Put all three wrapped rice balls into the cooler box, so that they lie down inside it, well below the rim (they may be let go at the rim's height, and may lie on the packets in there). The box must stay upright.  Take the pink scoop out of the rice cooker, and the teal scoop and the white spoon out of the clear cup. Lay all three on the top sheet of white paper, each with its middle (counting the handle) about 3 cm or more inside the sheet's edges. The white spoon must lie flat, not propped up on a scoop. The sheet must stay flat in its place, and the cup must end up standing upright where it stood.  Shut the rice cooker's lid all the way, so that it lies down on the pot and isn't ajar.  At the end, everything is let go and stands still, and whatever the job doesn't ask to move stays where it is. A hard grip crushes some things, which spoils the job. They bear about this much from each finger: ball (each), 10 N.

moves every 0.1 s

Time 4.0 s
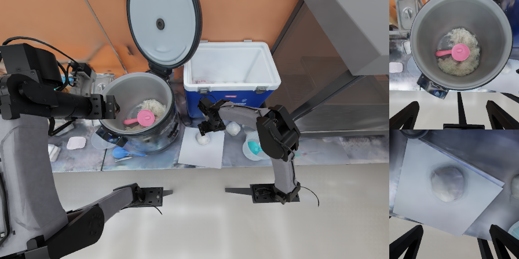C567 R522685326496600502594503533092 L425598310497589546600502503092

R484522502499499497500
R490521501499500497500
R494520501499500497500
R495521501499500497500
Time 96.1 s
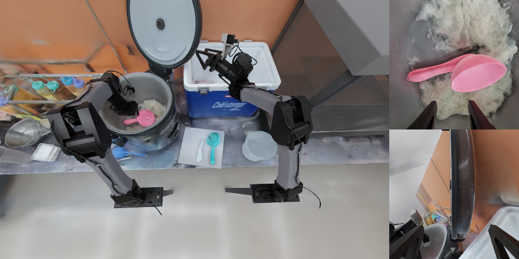C567 R508601388422480559546546576090 L419664342511599508599490487044

hold
L500512503
L500525506500501500500
L501534508
L501538511
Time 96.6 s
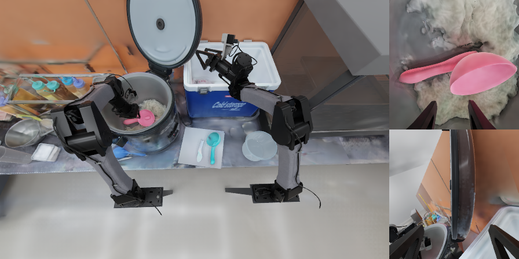C567 R508601388422480559546546576090 L419671341512599503599489487044

L501531513504501501500
L500522516506501502500
L499512517506501502500
L499508516506501502500
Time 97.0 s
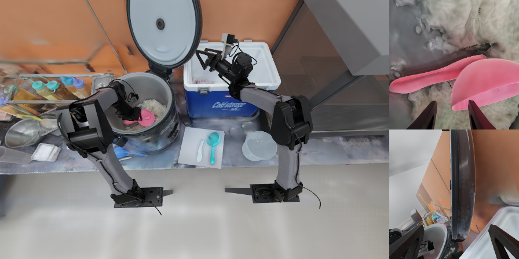C567 R508601388422480559546546576090 L419677341512599504599489487044

L500506513504501501495
L500505512504501501495
L501505510503501501490
L500504510503501501490
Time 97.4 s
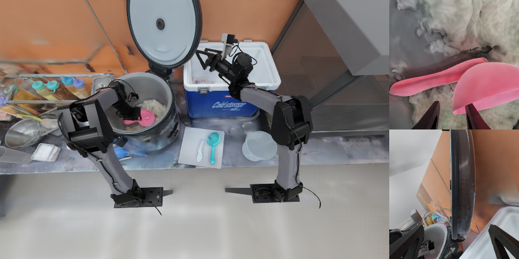C567 R508601388422480559546546576090 L419677342512599505599489487033

L500503509503501501490
L501501507503501501490
L500499506502501501490
L500499504501500501490
